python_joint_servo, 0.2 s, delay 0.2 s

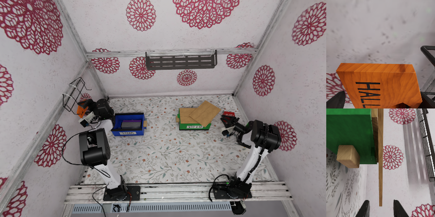R joints -28 127 46 78 -71 -90, 434 -357 98, 73 68 0, 1 0 100, 30. L joints 14 107 66 40 -62 -90, 425 556 255, 26 97 -1, 1 1 100, 90. Camera -115 52 888, 64 1 -77, -2 -100 -3
right.servo_j([-0.497, 2.213, 0.810, 1.365, -1.235, -1.576])
right.gripper.move(0.030)
left.servo_j([0.240, 1.861, 1.150, 0.691, -1.084, -1.569])
left.gripper.move(0.090)

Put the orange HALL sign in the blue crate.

left.servo_j([0.239, 1.860, 1.154, 0.710, -1.088, -1.563])
